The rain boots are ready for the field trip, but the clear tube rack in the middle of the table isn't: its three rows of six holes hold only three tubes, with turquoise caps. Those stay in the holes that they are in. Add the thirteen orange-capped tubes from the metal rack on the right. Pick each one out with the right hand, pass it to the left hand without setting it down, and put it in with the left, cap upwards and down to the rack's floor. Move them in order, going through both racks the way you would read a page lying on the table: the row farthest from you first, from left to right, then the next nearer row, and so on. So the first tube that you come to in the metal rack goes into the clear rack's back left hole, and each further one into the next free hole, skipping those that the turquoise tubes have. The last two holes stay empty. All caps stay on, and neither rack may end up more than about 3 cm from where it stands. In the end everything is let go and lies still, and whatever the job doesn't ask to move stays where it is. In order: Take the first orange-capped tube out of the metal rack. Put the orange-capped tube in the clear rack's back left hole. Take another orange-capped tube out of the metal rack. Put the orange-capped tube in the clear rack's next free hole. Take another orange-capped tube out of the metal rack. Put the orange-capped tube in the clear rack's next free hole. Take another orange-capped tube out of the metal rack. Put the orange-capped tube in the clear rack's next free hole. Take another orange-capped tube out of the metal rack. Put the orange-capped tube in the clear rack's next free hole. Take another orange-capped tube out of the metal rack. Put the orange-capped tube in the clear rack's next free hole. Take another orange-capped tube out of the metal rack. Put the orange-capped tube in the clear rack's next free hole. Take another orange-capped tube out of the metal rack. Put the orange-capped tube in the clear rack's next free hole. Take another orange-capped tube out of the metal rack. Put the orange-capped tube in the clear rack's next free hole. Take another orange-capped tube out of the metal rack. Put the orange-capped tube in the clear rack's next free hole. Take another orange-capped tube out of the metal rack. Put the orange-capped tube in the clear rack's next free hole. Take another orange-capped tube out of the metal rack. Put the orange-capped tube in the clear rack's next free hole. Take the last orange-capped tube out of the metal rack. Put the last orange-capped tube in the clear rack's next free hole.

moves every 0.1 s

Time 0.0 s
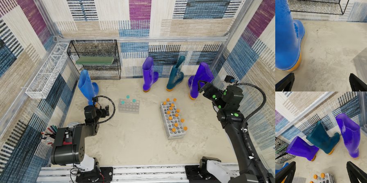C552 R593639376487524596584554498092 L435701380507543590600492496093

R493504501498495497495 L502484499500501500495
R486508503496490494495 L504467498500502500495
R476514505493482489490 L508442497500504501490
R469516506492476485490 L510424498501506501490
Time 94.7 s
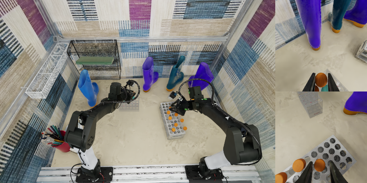C552 R551688368440572534549500587031 L493683395562546563571500430020

R496499500 L498516496497500501500
R498500500 L498514497
L498508498
L499504498
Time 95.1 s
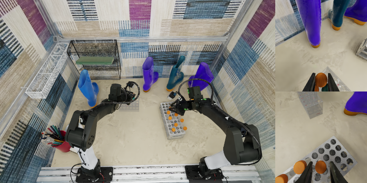C552 R550688368439572534549500587031 L493687394562547563571499430020

L499502498
L499502499
L500502499
L500502499
L500502499
L499502499
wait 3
L500502499
L500501502
L501501505
L501501505
L501501505
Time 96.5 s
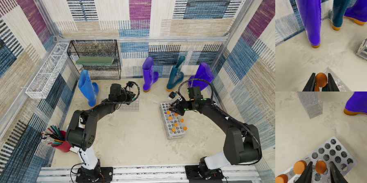C552 R550688368439572534549500587031 L493687395562547562571499430020

L501501503
L501501503
L501501503
L501501502
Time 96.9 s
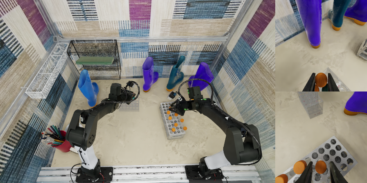C552 R550688368439572534549500587031 L493687395562547562571499430020

hold
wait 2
L500501501
L500501503
L500501503
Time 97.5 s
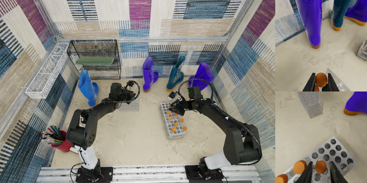C552 R550688368439572534549500587031 L493687396562548562571499430020

L500501502
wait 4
L499501499
L500500497
L500500494
L501500491
L501501488
L501501485
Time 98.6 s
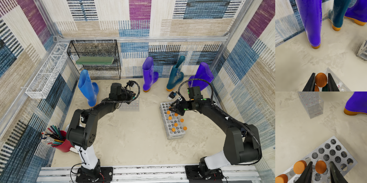C552 R550688368439572534549500587031 L493687395562547562571499430020

L501501484
L501500485
L501500485
L502501485
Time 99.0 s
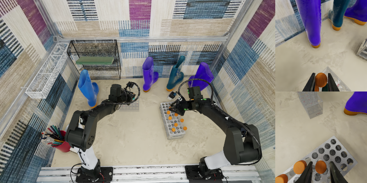C552 R550688368439572534549500587031 L493687394562547563572500430020

L502501487
L502501489
L501501490
L502501490
L502501490
L501501490
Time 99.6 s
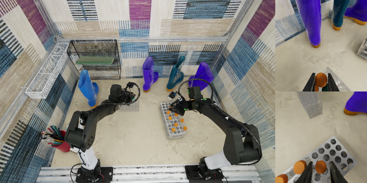C552 R550688368439572534549500587031 L493687394561547564572501431020

L501501490
L502501491
L502501493
L502501496
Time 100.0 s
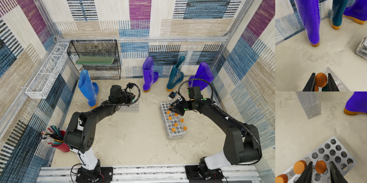C552 R550688368439572534549500587031 L493687392561547563572500430020

L501501497
L501501498
hold
hold
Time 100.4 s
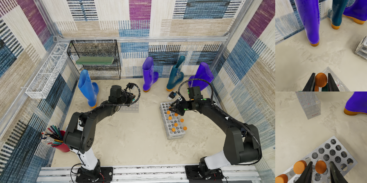C552 R550688368439572534549500587031 L493687391561548563572500431020

hold
hold
R500499500500500500494 L501501499500500500520
R500500500500500500494 L501501499500500500520
R500499500500500500488 L501495501501500500512
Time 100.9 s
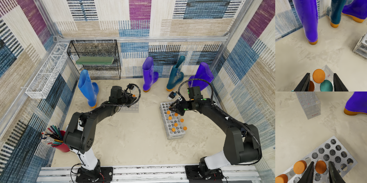C552 R550688368439572534549500587024 L493688390561549562572498430039

R500499500500500500488 L499493503
R500500499499500500488 L497483502
R500501499499500500489 L496473502
R501493497498500500494 L499459497505499497500
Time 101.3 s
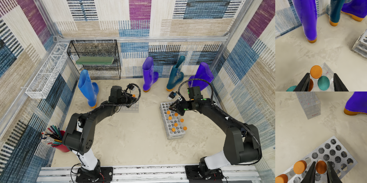C552 R550688368439572534549500587019 L493688388561552560572496430039

R501486496497500499494 L502444495510498494500
R502469495496500499494 L509440487517498490500
R502452497497500500504 L515445479521498487500
R502439496 L517460473522497486500
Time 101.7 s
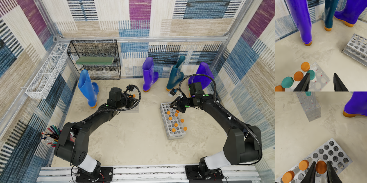C552 R550679368440573532549502587019 L496680378564546561571495429039

R503433493497500500500 L518463475523496485500
R502427493497501500500 L517457477526495483500
R501423494498501500500 L517450479528494481500
R480442494498503500500 L516446478529494480500
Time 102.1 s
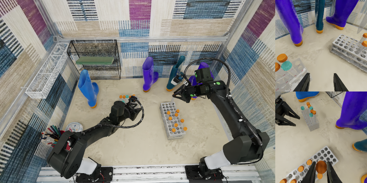C552 R550652370439570537549496587019 L503682364569534564569496428039

R460466494496504500500 L516446477528494479500
R439495489494503500500 L516448481526494480500
R431507492495504501500 L516450485524494481500
R441510497497505501500 L513453498520494484500
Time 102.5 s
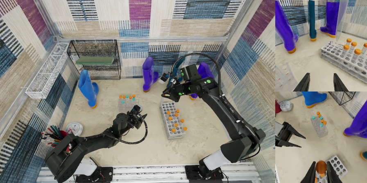C552 R530648364438572532545500589019 L510679353572519567568499427039

R450508502500505501500 L510460508516495486500
R466507506500505501500 L508466518512495489500
R476505507501505501500 L510469521510495491500
R487501508502504501500 L513465525510496491500
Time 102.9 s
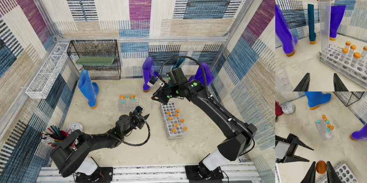C552 R518651362439573531546502589019 L513679354572516568569499428039

R493498508502503501500 L514462526511496490500
R496498508502503501500 L515464525511497491500
R497498507 L514467524510497491500
R496498506 L512467521510497492500
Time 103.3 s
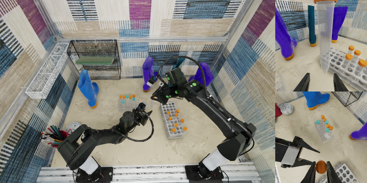C552 R518651363439573532548501588019 L518679359571515569569499428039

R496498506 L510466519510497491500
R496498505 L506466515510497492500
R498499504 L504467512510497492500
R499499502 L502468511510497492500
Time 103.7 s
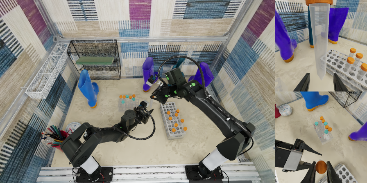C552 R517651364439572534549501587019 L519678361571514569570499428039

R500498501 L502469510510497492500
L502469510510498492500
L502469510510498492500
L502471509509498493500
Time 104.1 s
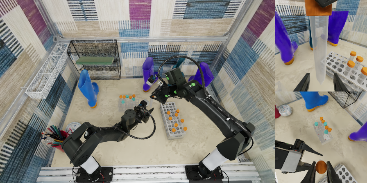C552 R517651364439572534549500587019 L520675362571510570570499429039

L500477506507498494500
L499485503505499496500
L499492502503499498500
L500497501
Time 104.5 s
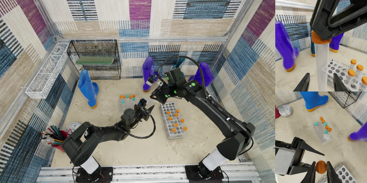C552 R517651364439572534549500587019 L520670364570503571571499430039

L500501500
hold
hold
L500502499499500501494
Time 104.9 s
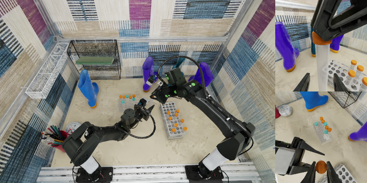C552 R517651364439572534549500587019 L520670364570502571571499430038

L500501499499500501494
L500502500499500501488
L500502500499500501488
L500501500499500501488
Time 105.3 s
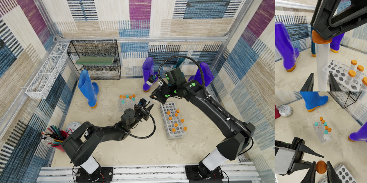C552 R517650364439571534549500587019 L520670364570503571571499430023

L500501500499500501488
L500501500500500500488
L500500500500500500491
L500500499500500500492
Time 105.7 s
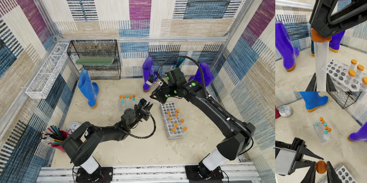C552 R517650364439571534549500587019 L520670364570503571571499430014

L499500500500500500495
L500500500500500500495
L499500500500500500504
hold
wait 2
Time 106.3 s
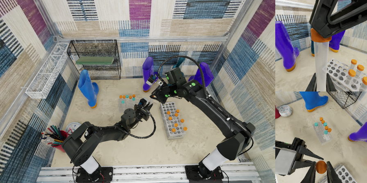C552 R517650364439571534549500587019 L520670364570503571571499430014

R499499500500499501516
R498497501501499502516
R496495502504499507511
R495492504508499512500
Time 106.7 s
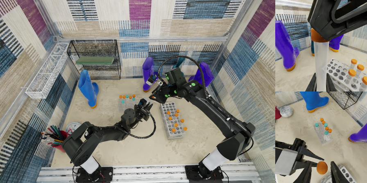C552 R516650364437570534548501588034 L520671364570504571571499430014

R497495502512499519500
R499493502514499524500
R499491503517500527500
R495487506520499529500
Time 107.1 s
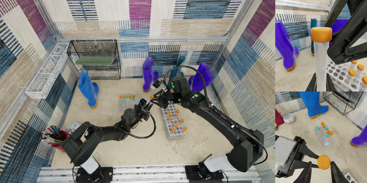C552 R518655363427556539549502587034 L520671364570504571571499430014

R493490507518499526500
R493492508517500523500
R494494508513500518500
R496498505511500514500
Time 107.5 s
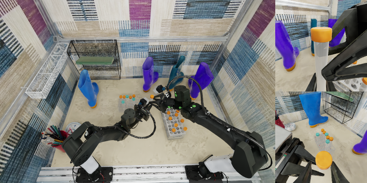C552 R517660363419539544548502588034 L520671364570504571571499430014

R498497504508500510500
R500500502505500506500
R500498502504500504500
R501499501503501503500
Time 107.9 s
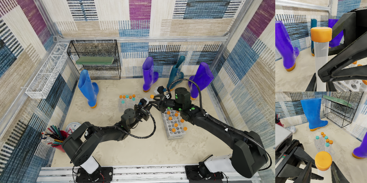C552 R517660364417533545548500588034 L520671364570504571571499430014

hold
R502502501
R502502501
R502502501
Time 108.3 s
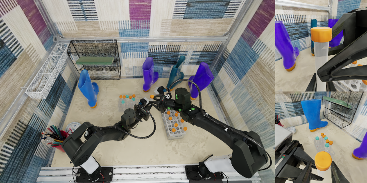C552 R517660364417532545548500588034 L520671364570504571571499430014

R501501500
R501499501
R501498501
hold
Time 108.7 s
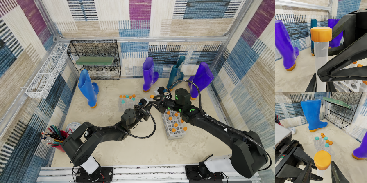C552 R517660364417531546548500588034 L520671364570504571571499430014

hold
hold
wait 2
R501499500500500500494
R500500500500500500494
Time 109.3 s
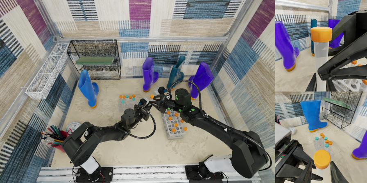C552 R517660364417531546549500587031 L520670364570503571571499430014

R500500500499500500488
R500500500499500499488
R500500500499500499488
R500500500499500499489
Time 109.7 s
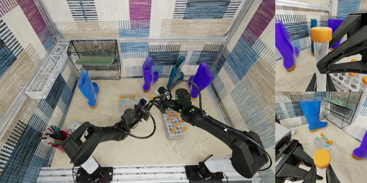C552 R517660364417531546548501588015 L520671364570503571571499430014

R500500500500500500491
R500499500500500500492
R500499500501499499495
R500500500501499499495
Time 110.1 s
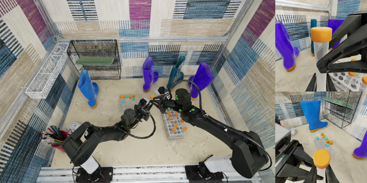C552 R517660364417531546548502587014 L520670364570503571571500430014

R500500500501499499504
hold
hold
hold
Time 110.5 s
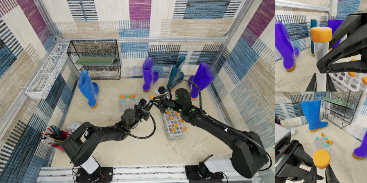C552 R517660364417531545548502588014 L520670364570503571571500430014

R500500501501500499506 L500501500500500500517
L500501499500500500517
L492508490497500503512
R499498501 L483516481494500505500
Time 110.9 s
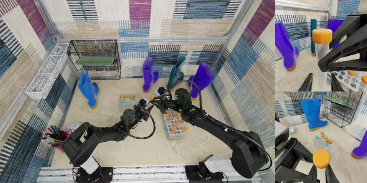C552 R517661364417532546548499588014 L519671362570504571571500430030

R499497501 L479501478488500511500
R498497501 L481484481483500516500
R498497501 L489468489477500521500
R499497501 L495467496472500526500
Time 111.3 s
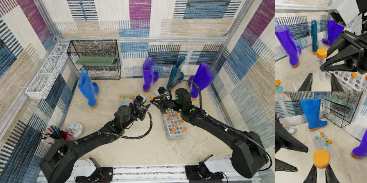C552 R517661364417532546548500588014 L514654357570513570571500430030

R499498500 L504488504468500530500
L508511508465500532500
L511531512472500526500
L510540512481500518500
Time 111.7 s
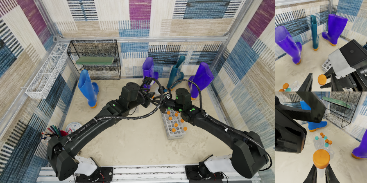C552 R517660364417531546549500587014 L519642363565538565571499430030

L505542506487500512500
L505528506492500508500
L504512504496500504500
L503505504
